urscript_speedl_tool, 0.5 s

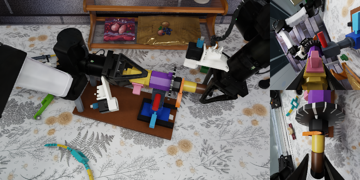R 175 424 300, -48 87 -6, 24 20 95, 35. L 23 418 351, 96 -2 -27, 13 91 40, 38. Camera 590, 1 81 59, 100 -1 0

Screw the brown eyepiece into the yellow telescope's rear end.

speedl(in_tool([-0.001, 0.001, -0.004, -0.01, -0.01, 0.00]), a=5) # right
rq_move(160) # right
speedl(in_tool([0.002, -0.001, 0.002, 0.00, 0.01, -0.01]), a=5) # left
rq_move(181) # left
